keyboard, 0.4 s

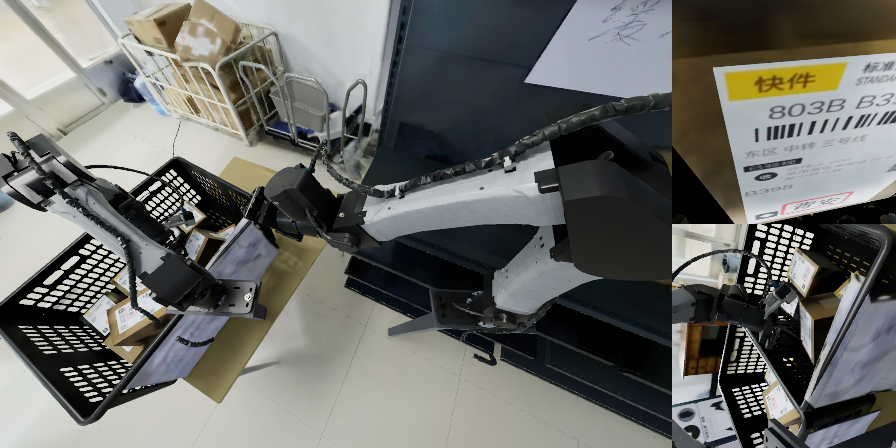R -170 404 249, -78 50 39, 55 83 4, 92. L -563 693 288, 31 91 -27, 76 -40 -51, 87. Camera 552, -3 88 48, 100 3 0

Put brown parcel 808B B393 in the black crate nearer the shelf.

L> a1 f1 x1
